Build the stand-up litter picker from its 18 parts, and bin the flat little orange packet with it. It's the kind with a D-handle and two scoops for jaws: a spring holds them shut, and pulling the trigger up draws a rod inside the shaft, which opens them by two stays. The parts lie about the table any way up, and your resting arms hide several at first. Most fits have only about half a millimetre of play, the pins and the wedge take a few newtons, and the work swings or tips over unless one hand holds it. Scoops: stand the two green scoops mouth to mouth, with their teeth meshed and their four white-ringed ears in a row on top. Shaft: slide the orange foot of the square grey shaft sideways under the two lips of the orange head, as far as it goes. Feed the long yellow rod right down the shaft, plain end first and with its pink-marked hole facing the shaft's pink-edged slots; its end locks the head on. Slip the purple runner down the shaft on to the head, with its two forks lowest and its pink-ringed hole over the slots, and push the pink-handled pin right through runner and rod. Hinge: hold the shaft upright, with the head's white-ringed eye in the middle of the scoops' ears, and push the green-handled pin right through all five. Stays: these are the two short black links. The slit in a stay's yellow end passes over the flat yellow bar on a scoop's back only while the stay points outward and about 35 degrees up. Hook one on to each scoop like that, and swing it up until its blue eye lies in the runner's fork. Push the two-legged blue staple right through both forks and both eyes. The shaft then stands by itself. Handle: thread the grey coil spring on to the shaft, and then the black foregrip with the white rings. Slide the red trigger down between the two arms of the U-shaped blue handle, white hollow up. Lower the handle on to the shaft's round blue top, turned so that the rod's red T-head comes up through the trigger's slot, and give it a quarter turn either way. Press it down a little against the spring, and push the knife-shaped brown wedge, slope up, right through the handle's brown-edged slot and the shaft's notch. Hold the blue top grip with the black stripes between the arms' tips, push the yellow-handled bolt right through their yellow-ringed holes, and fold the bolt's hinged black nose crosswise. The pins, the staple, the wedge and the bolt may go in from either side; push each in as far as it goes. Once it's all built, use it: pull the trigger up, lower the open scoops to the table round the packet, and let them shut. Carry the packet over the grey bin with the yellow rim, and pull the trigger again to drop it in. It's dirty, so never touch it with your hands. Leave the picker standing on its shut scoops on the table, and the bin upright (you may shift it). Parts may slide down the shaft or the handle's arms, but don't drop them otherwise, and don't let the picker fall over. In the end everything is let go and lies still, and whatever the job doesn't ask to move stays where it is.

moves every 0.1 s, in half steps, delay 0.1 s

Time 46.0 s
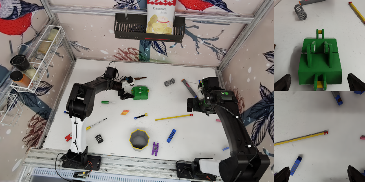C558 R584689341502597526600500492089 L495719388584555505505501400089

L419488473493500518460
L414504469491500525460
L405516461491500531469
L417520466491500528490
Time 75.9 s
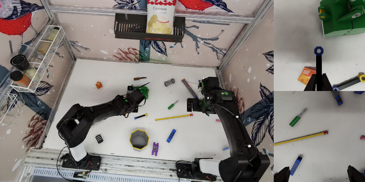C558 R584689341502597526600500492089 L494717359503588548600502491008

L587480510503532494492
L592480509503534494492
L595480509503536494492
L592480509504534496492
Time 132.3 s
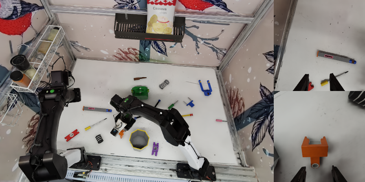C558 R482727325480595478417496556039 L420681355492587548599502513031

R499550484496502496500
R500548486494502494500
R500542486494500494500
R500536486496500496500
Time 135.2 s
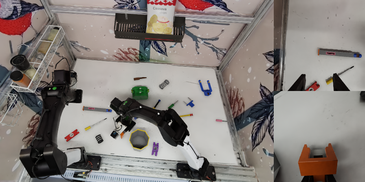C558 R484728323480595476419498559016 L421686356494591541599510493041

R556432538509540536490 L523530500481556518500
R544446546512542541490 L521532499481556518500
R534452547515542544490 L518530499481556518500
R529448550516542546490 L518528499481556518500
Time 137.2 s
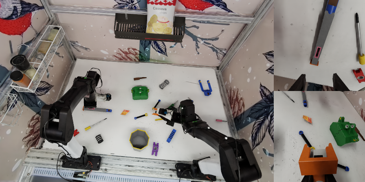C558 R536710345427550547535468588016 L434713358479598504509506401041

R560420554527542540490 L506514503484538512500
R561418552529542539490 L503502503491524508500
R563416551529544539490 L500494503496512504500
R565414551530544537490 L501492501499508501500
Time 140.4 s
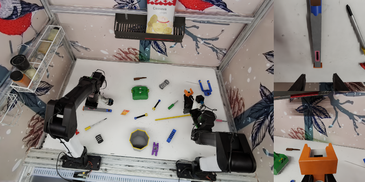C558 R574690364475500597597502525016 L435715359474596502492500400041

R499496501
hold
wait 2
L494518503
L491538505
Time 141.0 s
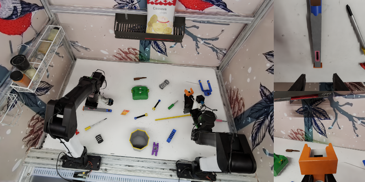C558 R574689364475499597597501525016 L435715359474597502492500400041

L487558507
L487570504
L487556504
L486548505
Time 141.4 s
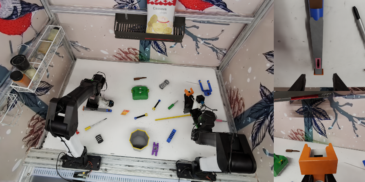C558 R574689364475499597597501525016 L435722359474596502491499400041

L487542507
L486546503
L486542500
L487536498
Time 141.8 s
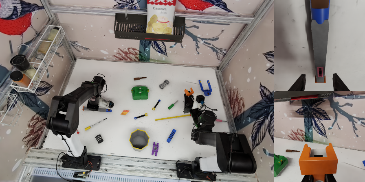C558 R574688364475499597597501525016 L434727361474597503491501400041

L489532497
L487532496
L487532493
L486532494
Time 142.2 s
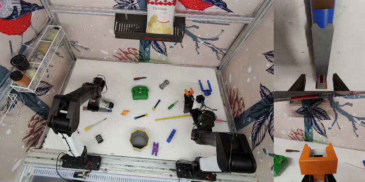C558 R574689364475499597597501525016 L434730361474597504491502400041

L487530493
L487526493
L489520491
L489516491
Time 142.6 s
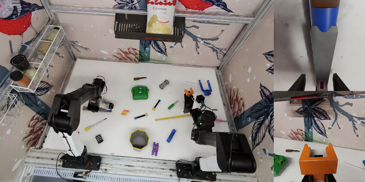C558 R574689364475499597597501525016 L434732361474597504491502400041

L490516490
L489516488494498503500
L489516488493498501500
L490512490
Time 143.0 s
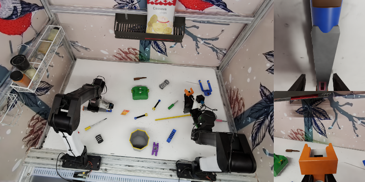C558 R574689364475499597597501525016 L433733361474597503491501400041

L493506493
L499502496
hold
hold
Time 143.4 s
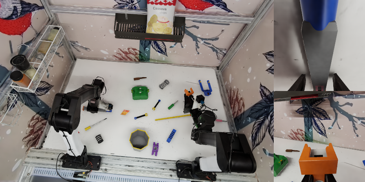C558 R574689364475499597597501525016 L432734360474597502492500400041

hold
L501500499500500500460
L501500499500500500460
L501500499500500500481
L500500500500500500483
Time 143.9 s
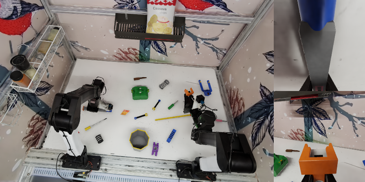C558 R574689364475499597597501525016 L432734360474597502492499400018

L500500500500500500483
L500500500500500500483
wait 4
R473506507500484500490
R446512513500470500490
R423514518500456500490
R408506517506448500490
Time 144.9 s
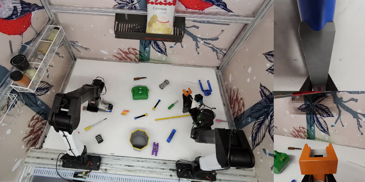C558 R570693367466503594594503534016 L432734360474597502492499400018

R401500515508444500490
R398502512510444502490
R398502509510442502490
R401504506508442500490
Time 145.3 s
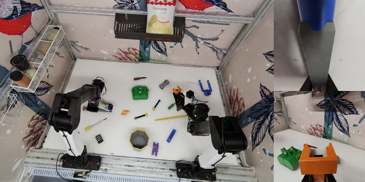C558 R556696372443502582582503557016 L432734360474597502492499400018

R402504505507442502490
R402508505506442500490
R402514502504442501490
R404518501501442501490
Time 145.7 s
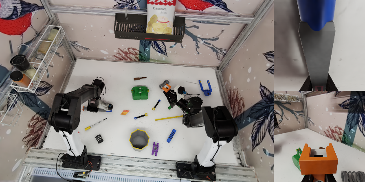C558 R542698376423500563563500577016 L432734360474597502492499400018

R405522500499442501490
R405524500497442500490
R435522493493458501490
R441526490489462500490
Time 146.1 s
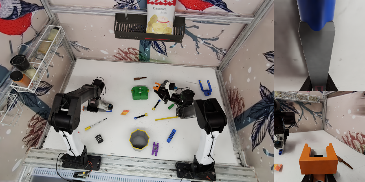C558 R528699379409497541541496591016 L432734360474597502492499400018

R448528489487464498490
R445526497489464500490
R458526493487474498490
R465526489486476500490
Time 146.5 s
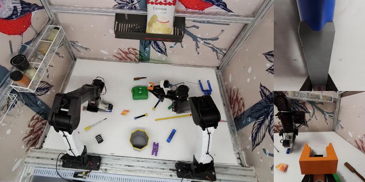C558 R521701380404498526526495596016 L432734360474597502492499400018

R471524490486480500490
R470522495487480498490
R472522494487482498490
R473520492487484498490
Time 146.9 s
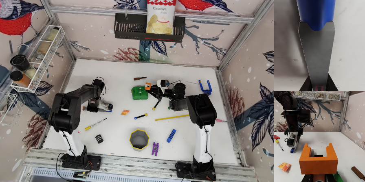C558 R517702380402498518518495598016 L432734360474597502492499400018

R475522494487484498490
R475524494487486498490
R476522495487486498490
R482520493487490498490
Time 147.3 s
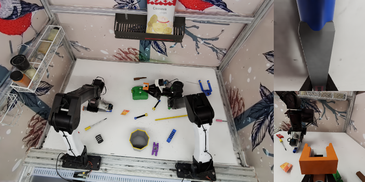C558 R514703381401498512512495599016 L432734360474597502492499400018

R487518493487492498490
R492518491487494498490
R493516493487496498490
R493516493487498498490
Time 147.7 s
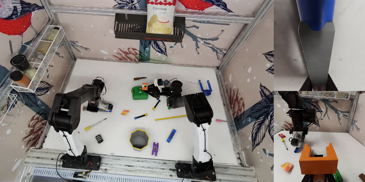C558 R513703380400499510510495599016 L432734360474597502492499400018

R493516493487498498490
R494514494489498500490
R496512496492498500490
R499510496
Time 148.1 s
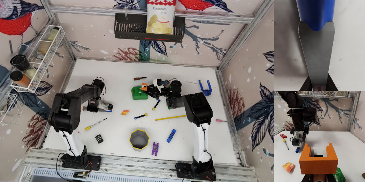C558 R513705380400500509509500600016 L432734360474597502492499400018

hold
hold
hold
L500470497
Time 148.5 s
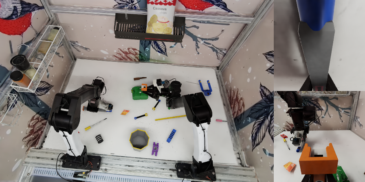C558 R513705380400500509509501600016 L432734360474597501492499400018

L500442497
L508398500499500496490
L518358510504500490490
L545362521505500473490
L566386511501500460490
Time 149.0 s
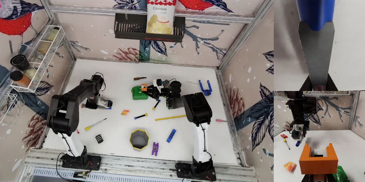C558 R513705380400500509509502600016 L434719363477597503492501400018

L582422502494500450490
L591440499490500446490
L571458499492500457490
L576460504494500456490
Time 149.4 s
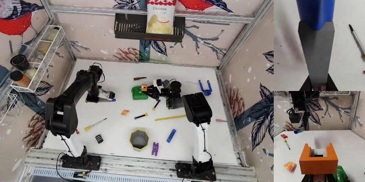C558 R513705380400500509509501600016 L444709365498600501492501400018

L582460507492500452490
L568466510495500460490
L575458517498500455490
L583454514498500452490
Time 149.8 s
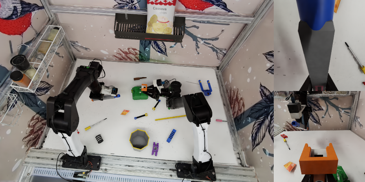C558 R513705380400500509509501600016 L452705366515599498491500400018

L570458513498500460490
L576454516498498455490
L583450517497498450490
L570456516498498458490
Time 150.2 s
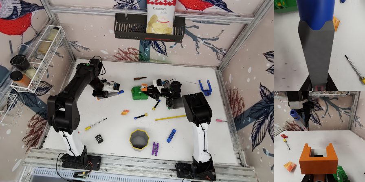C558 R513705380400500509509501600016 L461701369533594497492500400018

L579450519498500455490
L587444519498500449490
L575450517499500456490
L580446517501500452490
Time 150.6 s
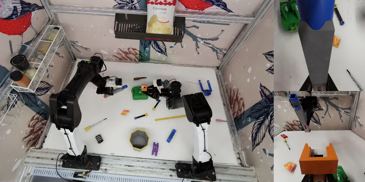C558 R513705380400500509509501600016 L470697371549587496493499400018

L587440522500500448490
L601430530501500441490
L608426532501500435490
L610422530501500432490
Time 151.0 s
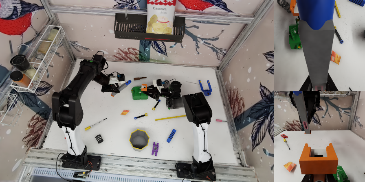C558 R513705380400500509509501600016 L480693373566575494493498400018

L608418532501500432490
L605416532500502431490
L600420529500504434490
L577434520501504446490
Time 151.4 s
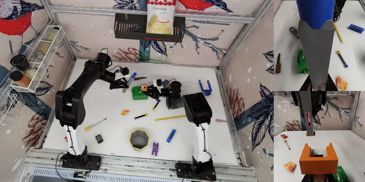C558 R513705380400500509509501600016 L494685378584554495495499400018

L566440514501504452490
L558444514501504458490
L551442512504506460490
L548446509506506466490
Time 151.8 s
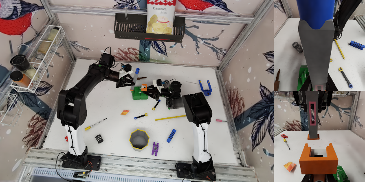C558 R513705380400500509509501600016 L501682380591540495496497400018

L542454507506508469490
L532462502506506475490
L525468501509506480490
L521476499510506485490
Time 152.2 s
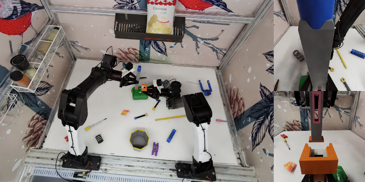C558 R513705380400500509509501600016 L505682381594532495497496400018

L520478498510508487490
L518482496510508487490
L518488496509508489490
L516490496507508490490
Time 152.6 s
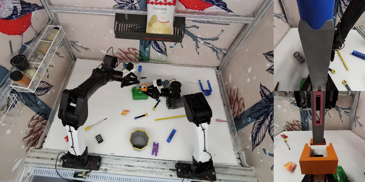C558 R513705380400500509509501600016 L506682381595531496496498400018

L513486496507506490490
L513482496507506490490
L511480495507506490490
L513474496507508490490
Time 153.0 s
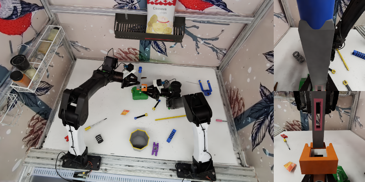C558 R513705380400500509509501600016 L507683381595531496496497400018

L510474496507508490490
L510478496506506492490
L507482499506504494490
L504486501504502496490
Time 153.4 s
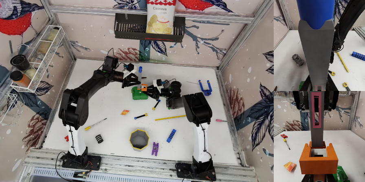C558 R513705380400500509509501600016 L508681381596528494494499400018

L501490501
L500492503
L499496501
L499496501
